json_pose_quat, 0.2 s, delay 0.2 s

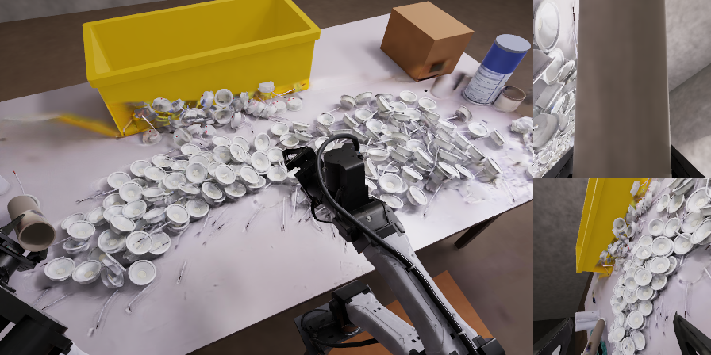R 291 -213 312, 91 7 -40, -34 -38 -86, 92. L 462 411 183, 84 -52 -14, 37 37 85, 70. Camera -107 31 874, 56 -24 -79, -39 -92 0
{"right": {"position": [0.291, -0.213, 0.312], "rotation": [0.331, -0.705, 0.448, -0.438], "gripper": 0.092}, "left": {"position": [0.462, 0.411, 0.183], "rotation": [0.637, 0.537, 0.531, 0.158], "gripper": 0.070}}

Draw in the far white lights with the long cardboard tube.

{"right": {"position": [0.291, -0.208, 0.310], "rotation": [0.381, -0.585, 0.551, -0.457]}, "left": {"position": [0.421, 0.412, 0.169], "rotation": [0.634, 0.520, 0.553, 0.148], "gripper": 0.029}}
